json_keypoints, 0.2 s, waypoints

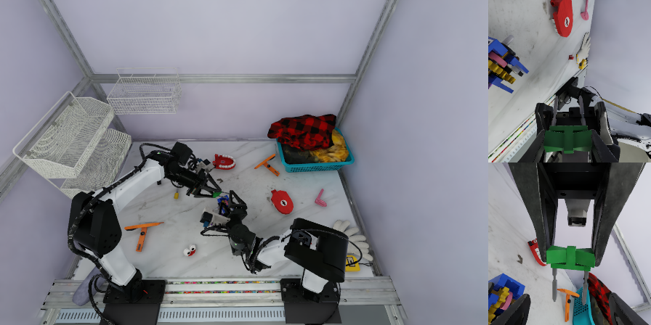R 268 -15 190, 96 27 -1, 14 -47 87, 75. L 284 28 213, -22 -84 -50, 4 -52 85, 39. Camera -105 -70 883, 62 -1 -79, -1 -100 1
{"right": {"points": [152.0, -47.3, 190.7, 260.9, 7.5, 148.2, 274.2, -37.6, 231.1]}, "left": {"points": [309.9, 128.4, 273.0, 285.2, 12.4, 237.9, 282.7, 43.4, 187.4]}}

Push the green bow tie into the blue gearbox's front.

{"right": {"points": [130.1, -53.1, 190.4, 238.5, 3.5, 148.6, 253.2, -46.5, 228.9]}, "left": {"points": [292.1, 151.3, 290.6, 274.4, 53.4, 222.8, 276.4, 65.8, 207.3]}}
